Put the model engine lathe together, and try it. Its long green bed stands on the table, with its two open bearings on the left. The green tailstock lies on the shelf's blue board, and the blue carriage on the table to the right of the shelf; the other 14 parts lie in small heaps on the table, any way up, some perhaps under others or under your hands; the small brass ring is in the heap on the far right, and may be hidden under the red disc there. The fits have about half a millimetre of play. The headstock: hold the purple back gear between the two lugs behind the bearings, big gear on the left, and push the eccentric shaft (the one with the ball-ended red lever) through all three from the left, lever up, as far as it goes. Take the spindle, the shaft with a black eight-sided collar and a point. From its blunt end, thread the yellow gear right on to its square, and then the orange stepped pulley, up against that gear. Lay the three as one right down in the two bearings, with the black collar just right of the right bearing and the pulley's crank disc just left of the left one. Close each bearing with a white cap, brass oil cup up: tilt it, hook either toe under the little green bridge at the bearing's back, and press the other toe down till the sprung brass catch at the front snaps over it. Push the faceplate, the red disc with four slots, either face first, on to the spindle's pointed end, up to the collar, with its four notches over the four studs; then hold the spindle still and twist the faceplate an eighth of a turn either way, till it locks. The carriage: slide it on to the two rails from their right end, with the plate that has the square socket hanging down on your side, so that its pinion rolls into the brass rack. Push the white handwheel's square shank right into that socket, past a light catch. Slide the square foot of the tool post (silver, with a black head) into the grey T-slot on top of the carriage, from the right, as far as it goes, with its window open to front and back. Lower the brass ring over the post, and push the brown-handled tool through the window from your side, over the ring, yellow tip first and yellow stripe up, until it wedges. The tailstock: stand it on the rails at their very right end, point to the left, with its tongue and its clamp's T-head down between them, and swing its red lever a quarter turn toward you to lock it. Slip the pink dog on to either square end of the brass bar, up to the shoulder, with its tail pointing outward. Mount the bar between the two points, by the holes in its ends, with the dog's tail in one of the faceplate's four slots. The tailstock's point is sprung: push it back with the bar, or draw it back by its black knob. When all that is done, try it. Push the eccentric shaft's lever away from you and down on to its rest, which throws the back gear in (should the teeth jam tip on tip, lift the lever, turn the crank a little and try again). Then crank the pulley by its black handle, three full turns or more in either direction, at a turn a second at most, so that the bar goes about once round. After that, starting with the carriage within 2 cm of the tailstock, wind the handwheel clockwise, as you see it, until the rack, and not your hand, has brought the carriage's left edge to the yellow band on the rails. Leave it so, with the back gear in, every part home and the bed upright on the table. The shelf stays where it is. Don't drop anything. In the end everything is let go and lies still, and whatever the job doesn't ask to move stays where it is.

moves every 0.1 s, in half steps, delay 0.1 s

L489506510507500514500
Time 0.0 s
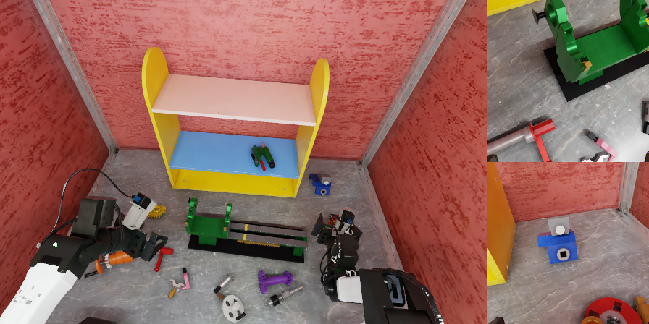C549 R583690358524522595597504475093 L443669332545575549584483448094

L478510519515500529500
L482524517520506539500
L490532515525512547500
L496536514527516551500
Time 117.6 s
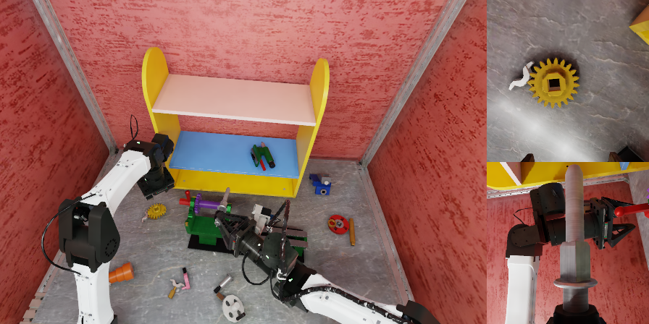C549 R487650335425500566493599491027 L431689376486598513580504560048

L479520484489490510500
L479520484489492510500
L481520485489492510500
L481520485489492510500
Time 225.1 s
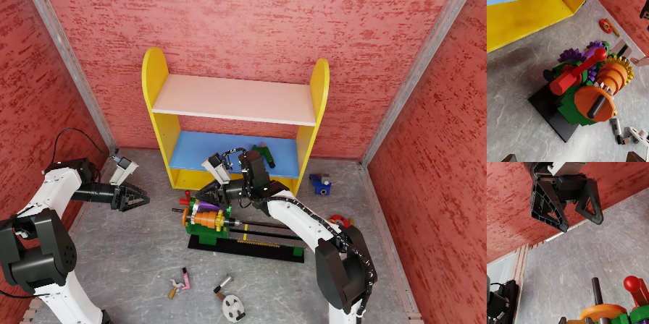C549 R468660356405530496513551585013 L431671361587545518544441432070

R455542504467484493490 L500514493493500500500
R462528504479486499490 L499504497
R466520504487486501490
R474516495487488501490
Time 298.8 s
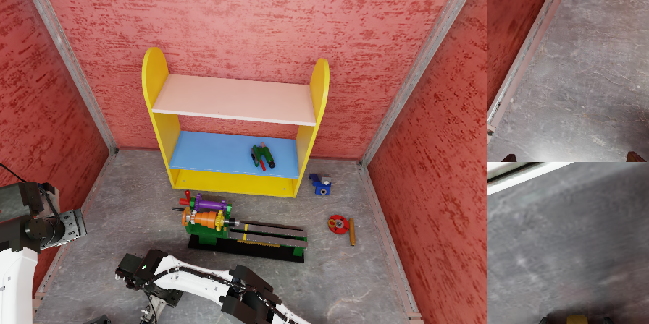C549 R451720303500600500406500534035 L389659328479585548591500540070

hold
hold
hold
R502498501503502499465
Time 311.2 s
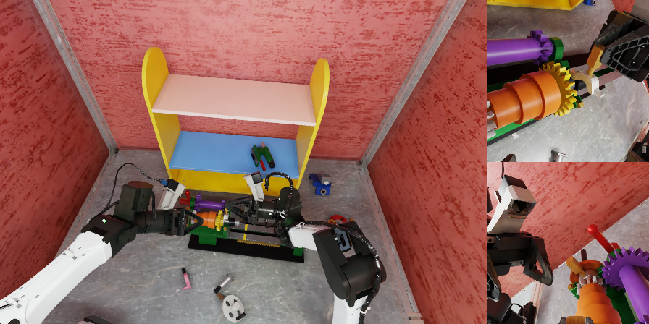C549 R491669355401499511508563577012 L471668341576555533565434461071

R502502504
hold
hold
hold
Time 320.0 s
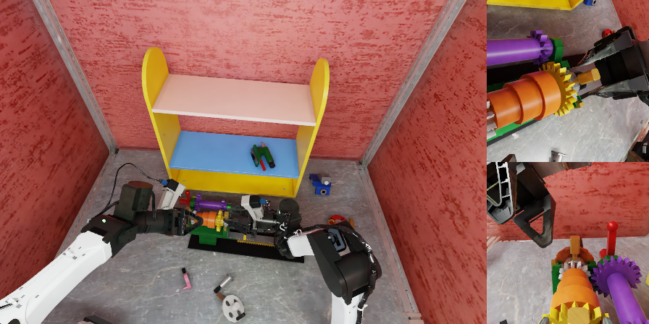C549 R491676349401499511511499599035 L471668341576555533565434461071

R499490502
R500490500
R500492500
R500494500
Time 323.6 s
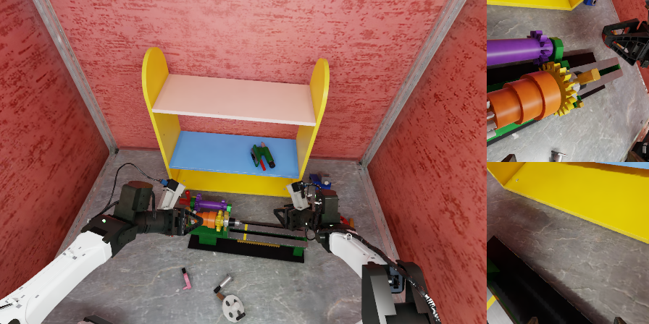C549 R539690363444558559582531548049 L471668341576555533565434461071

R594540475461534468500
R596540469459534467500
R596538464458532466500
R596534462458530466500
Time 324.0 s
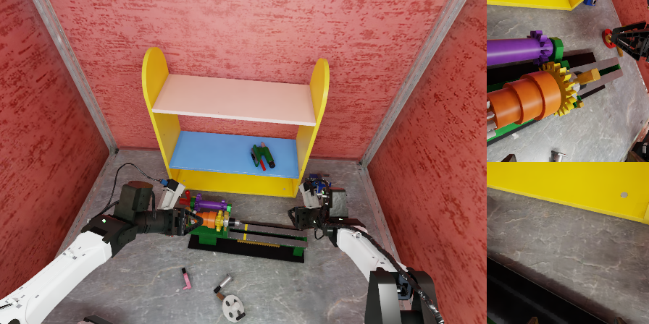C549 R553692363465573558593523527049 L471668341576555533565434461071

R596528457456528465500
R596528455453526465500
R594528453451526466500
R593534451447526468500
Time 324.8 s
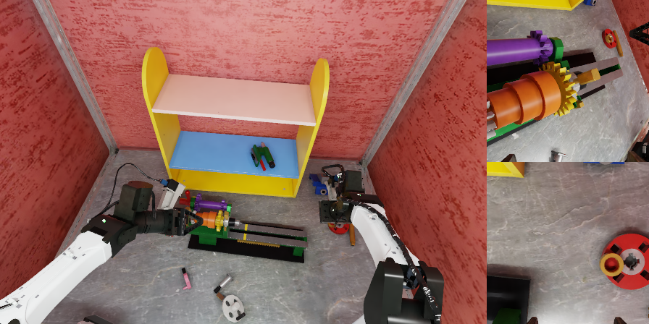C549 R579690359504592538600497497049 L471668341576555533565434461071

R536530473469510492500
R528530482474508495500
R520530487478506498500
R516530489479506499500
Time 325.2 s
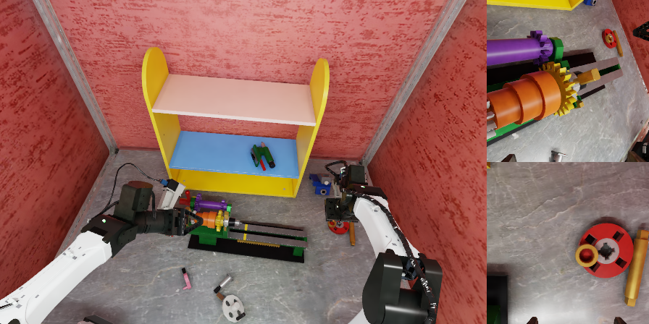C549 R584689359509594533599492494049 L471668341576555533565434461071

R516528489481506500500
R516528489483506501500
R518528490483508501500
R513530487483506501500
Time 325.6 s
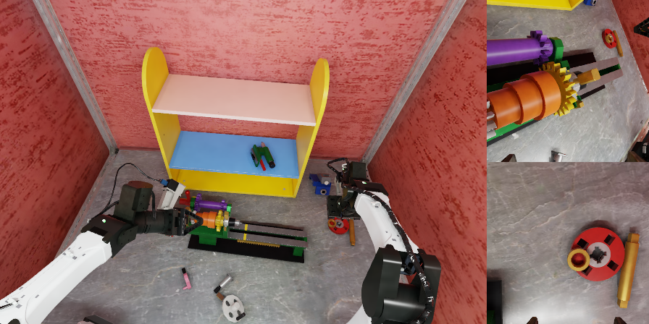C549 R586688361511594532599491492049 L471668341576555533565434461071

R508532484483504501500
R503534481482504503500
R503534481482502503500
R502534482483502504500
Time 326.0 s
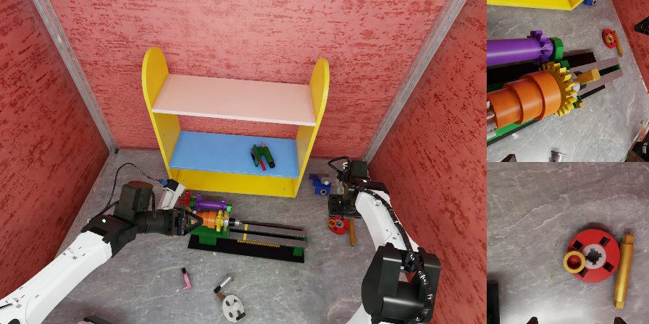C549 R586688361512594531599491491049 L471668341576555533565434461071

R502534482483502504500
R502530482484502502500
R501518487490502501500
R500506493
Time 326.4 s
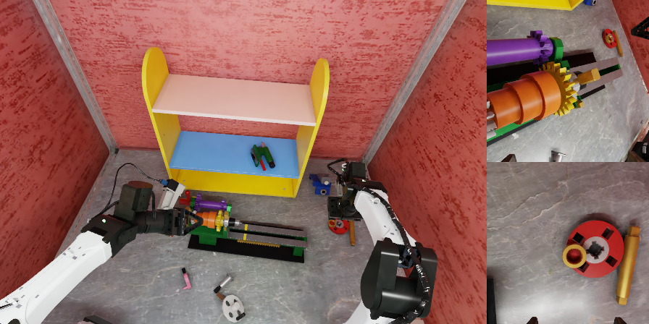C549 R587692359511596525599491491049 L471668341576555533565434461071

hold
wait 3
R499502516507502504500
R498506529512504508500
R502532537510510511500
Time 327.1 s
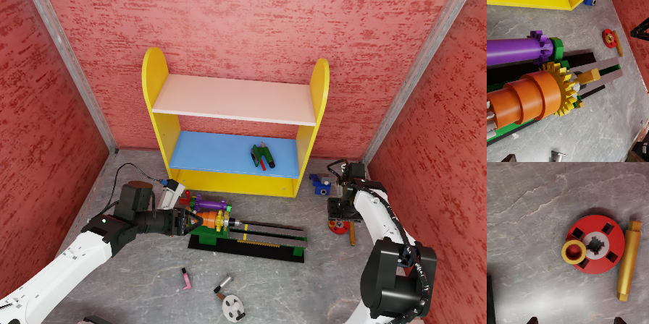C549 R587692359511596525599491489049 L471668341576555533565434461071

R506560539506512516500
R511576538502512516500
R512576536503510514500
R507556530505506510500
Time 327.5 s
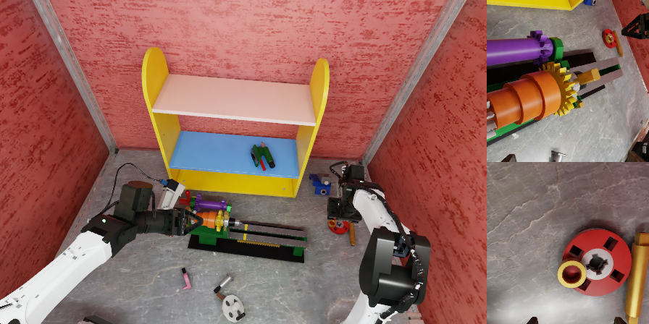C549 R590702363509597523598495482049 L471668341576555533565434461071

R500546519502502508500
R494540506500500507500
R492542497496500507500
R493542493496500507500
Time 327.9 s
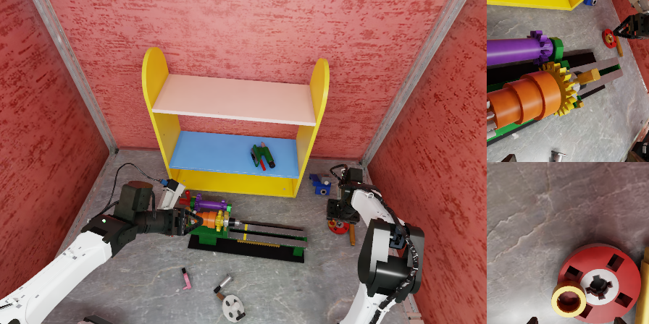C549 R591707366508597523598497481049 L471668341576555533565434461071

R491538492496500507500
R491536492496500507500
R492536495498498506500
R492536497498498506500
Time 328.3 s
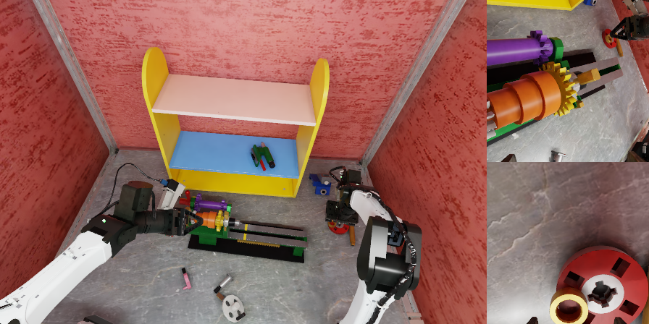C549 R591710366508597521598497480049 L471668341576555533565434461071

R492536495498498506500
R492532497498498506500
R492530495498498506500
R492526495498498506500
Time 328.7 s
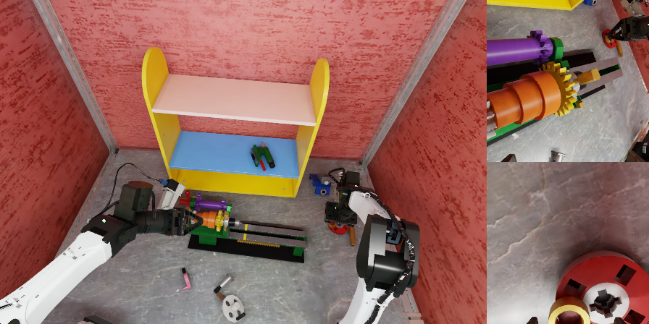C549 R591713366507597521598497480049 L471668341576555533565434461071

R492522495498498506500
R491522492498498506500
R491520492498498506500
R491520492498498506500
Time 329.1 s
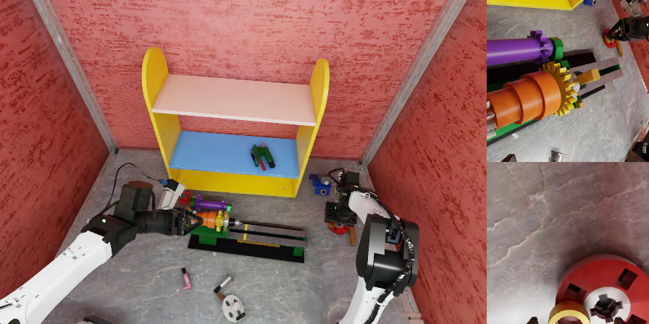C549 R591713366507597521598497480049 L471668341576555533565434461071

R491516492
R495510497
R496504500
hold
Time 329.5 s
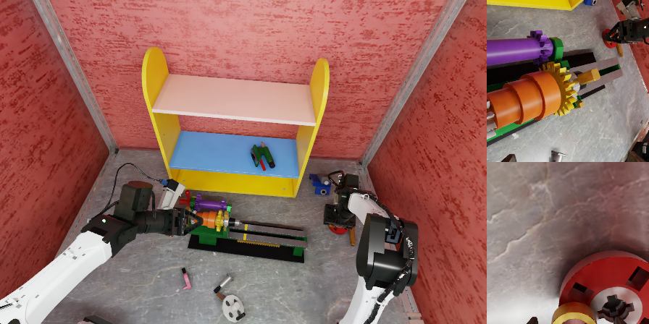C549 R590715365505598521598499481049 L471668341576555533565434461071

hold
R501500498498500499460
R501500498498500499460
R501500498498500499470
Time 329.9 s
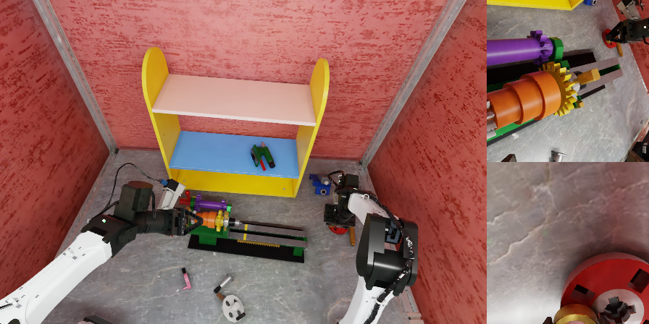C549 R590715365504598521598500481029 L471668341576555533565434461071

R501500498498500499472
R501500498498500499472
R501500498498500499472
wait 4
R500478500
R500454500
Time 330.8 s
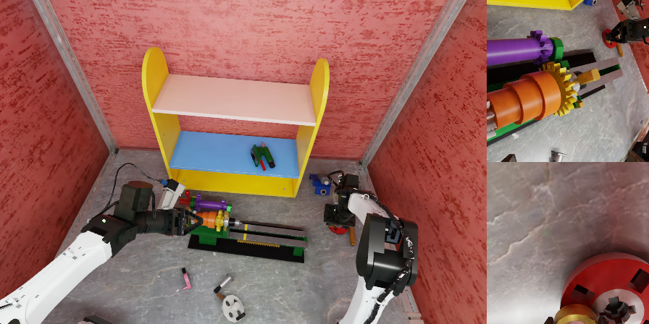C549 R590715365504598520598500481029 L471668341576555533565434461071

R491440506502498501490
R486428515
R461446527507494500490
R439460539507492500490
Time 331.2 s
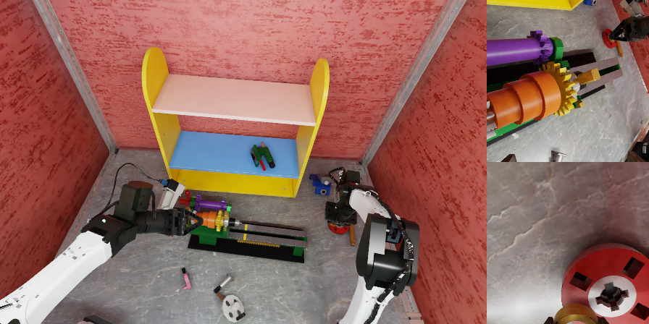C549 R589711365504598517598500481029 L471668341576555533565434461071

R429472545507490500490
R424488548506490499490
R428500546504494500490
R431502544504494500490
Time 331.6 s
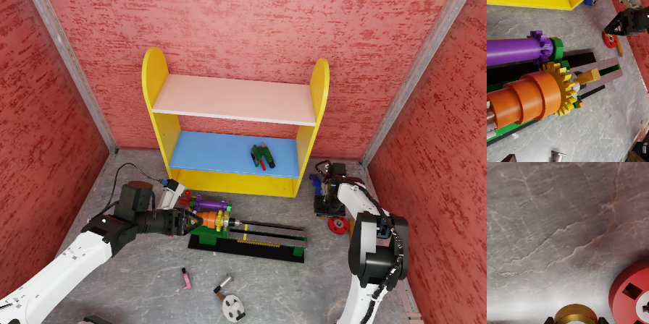C549 R577710371502598518599500489029 L471668341576555533565434461071

R452494534
R463496531507500500490
R472500529507500500490
R474504529507500500490
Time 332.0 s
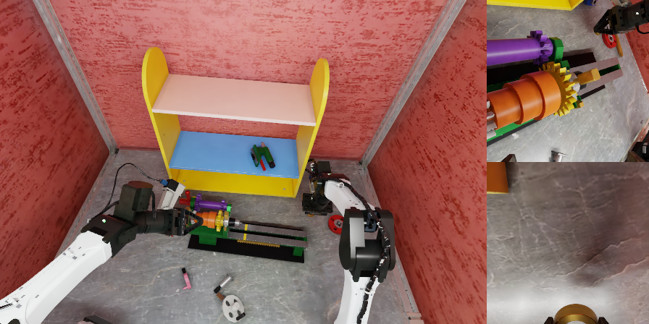C549 R570712374501598518600500491029 L471668341576555533565434461071

R478508526507500500490
R487506525510500499490
R494504527513502499490
R495504526513502499490
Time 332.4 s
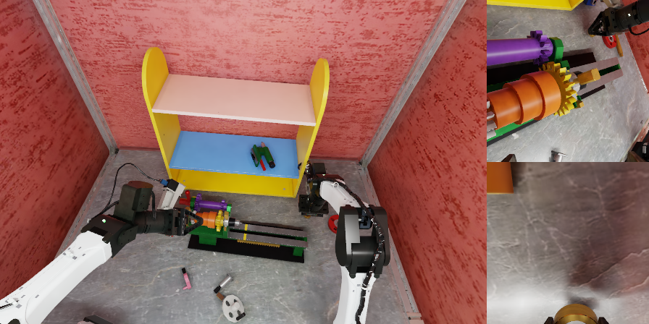C549 R568716375501599517600500492029 L471668341576555533565434461071

R497508519510502499490
R496508514506502499490
R495512508
R496514507
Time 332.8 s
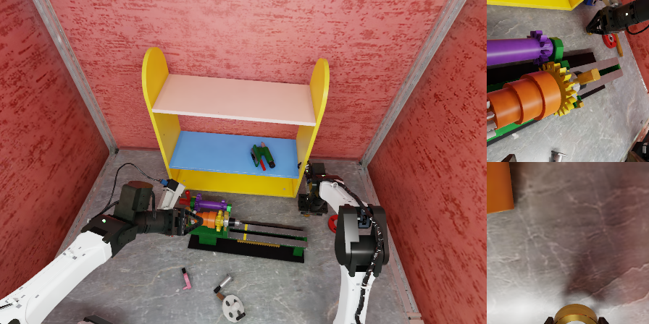C549 R568717376501598518600500492029 L471668341576555533565434461071

R496510509507500500490
R495506508507500500490
R495502508506500499490
R495498508506500499490
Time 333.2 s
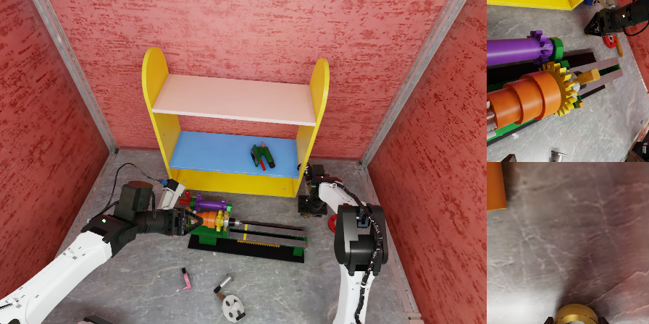C549 R568719377501598518600500491029 L471668341576555533565434461071

R495498508
R495498508506500499490
R496498507
R497498505
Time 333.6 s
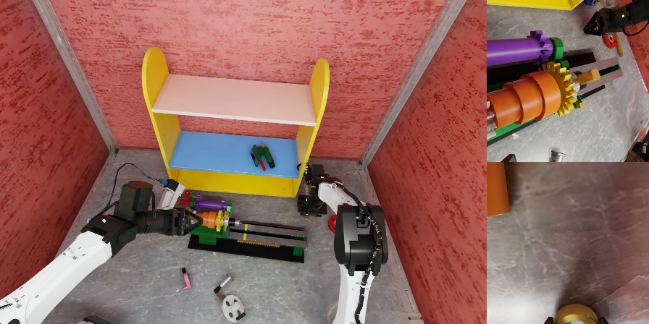C549 R568719377502598520600500492029 L471668341576555533565434461071

hold
hold
hold
R500498500500500500516
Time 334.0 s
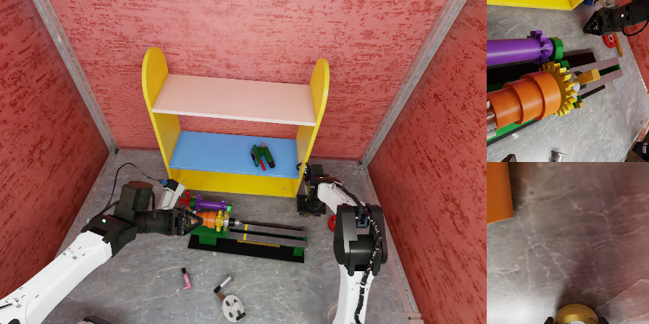C549 R568719378502598520600500491029 L471668341576555533565434461071

R500498500500500500516
R500498500500500500514
hold
hold
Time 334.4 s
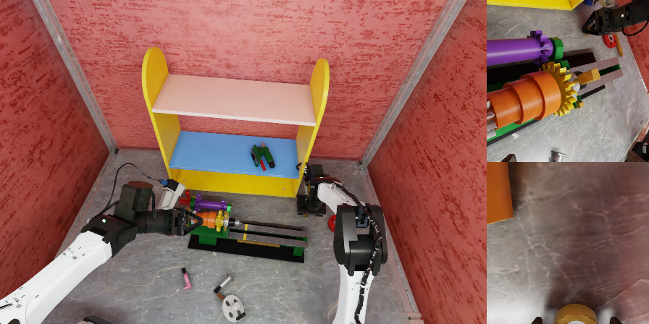C549 R568719378502598520600500491044 L471668341576555533565434461071

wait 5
R501490484494500501500
R503484469488500500500
R496464466489488502500
R488444471492474505500
R516434475493464503500
R545430479495456504500
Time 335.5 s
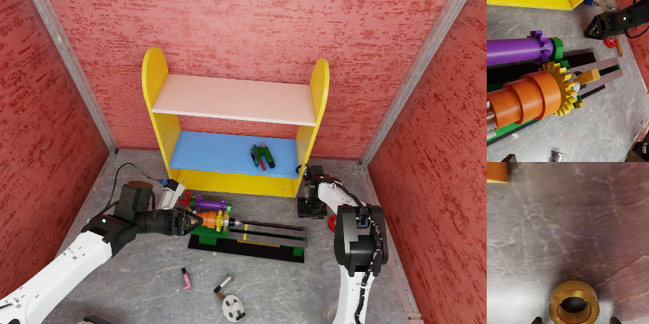C549 R567717372501599513600499499044 L471668341576555533565434461071

R545438489498464503500
R565444484496464500500
R568446479493458496500
R562444478492450495500
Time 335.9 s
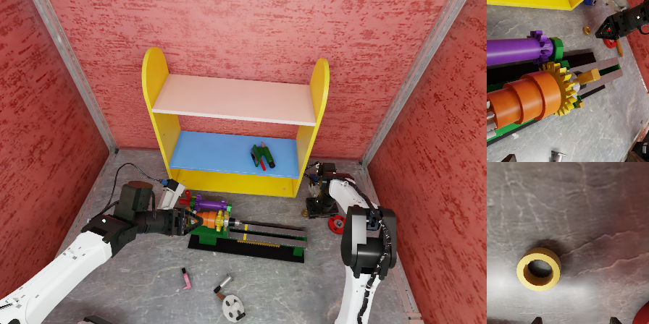C549 R576713370500600508599499515044 L471668341576555533565434461071

R559444478491448492500
R546446477490446489540
R534450477490444486540
R524454477488442485531
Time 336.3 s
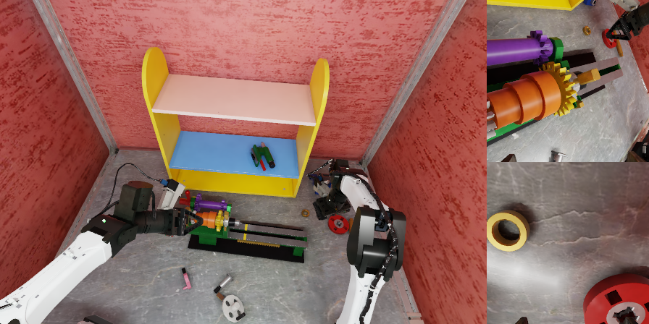C549 R584708368503600504592496538083 L471668341576555533565434461071

R517452480488442485510
R515452484488442485506
R510454485487442487500
R508458484486442489500
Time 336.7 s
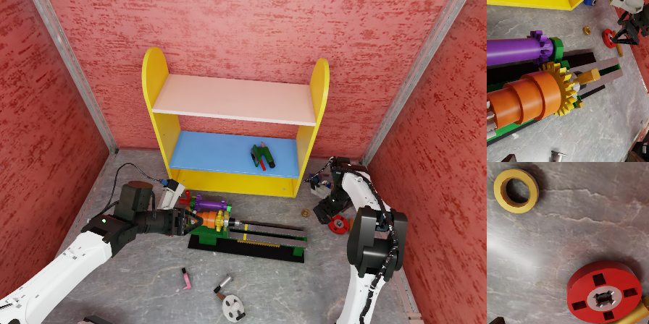C549 R587704366509600501579493561093 L471668341576555533565434461071

R504462483486440489500
R505466484483438489500
R507468485483438489500
R514466490485440490500
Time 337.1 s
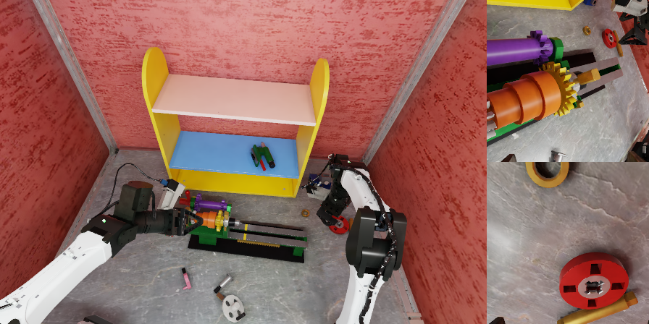C549 R587701366514599498559493580093 L471668341576555533565434461071

R518472490484440492500
R521474490481442493500
R523478491483448494500
R522486488482456495500
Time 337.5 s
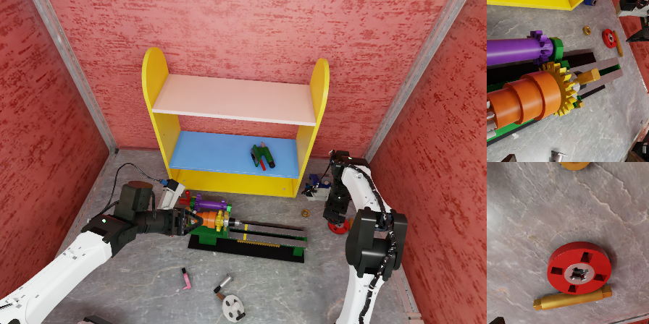C549 R589696367518598499536494593093 L471668341576555533565434461071

R521494490483466496500
R522498492485474497500
R523498498487480499500
R522500495488486500500
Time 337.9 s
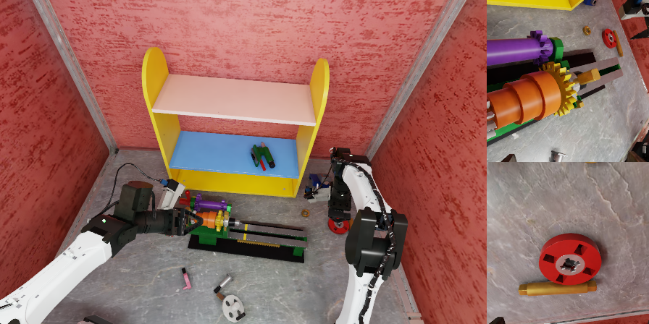C549 R590695367520598499522496598093 L471668341576555533565434461071

R518500490490492501500
R514502485490496501500
R511502486490496501500
R511502486491498499500
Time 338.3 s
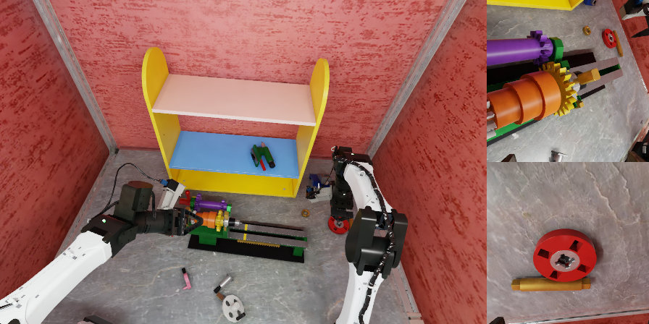C549 R591695368520598499519497598093 L471668341576555533565434461071

R511502486491498499500
R509502489493500500500
R505502492
R502502497
